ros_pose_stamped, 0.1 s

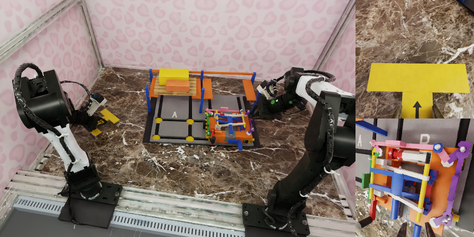R 329 -233 139, 22 55 -80, 23 -83 -51, 18. L 296 383 44, 58 -39 -72, -55 -84 1, 30. Camera -278 -32 746, 67 10 -74, 15 -99 0
right_pose: {position: {x: 0.3293, y: -0.2328, z: 0.1390}, orientation: {x: -0.946, y: -0.082, z: -0.140, w: 0.280}}
right_gripper: {position: 0.0184}
left_pose: {position: {x: 0.2962, y: 0.3828, z: 0.0444}, orientation: {x: 0.889, y: -0.262, z: 0.358, w: 0.112}}
left_gripper: {position: 0.0300}

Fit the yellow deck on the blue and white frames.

right_pose: {position: {x: 0.3255, y: -0.2282, z: 0.1436}, orientation: {x: -0.921, y: -0.197, z: -0.217, w: 0.258}}
right_gripper: {position: 0.0195}
left_pose: {position: {x: 0.3039, y: 0.3568, z: 0.0788}, orientation: {x: 0.883, y: -0.285, z: 0.352, w: 0.122}}
left_gripper: {position: 0.0000}
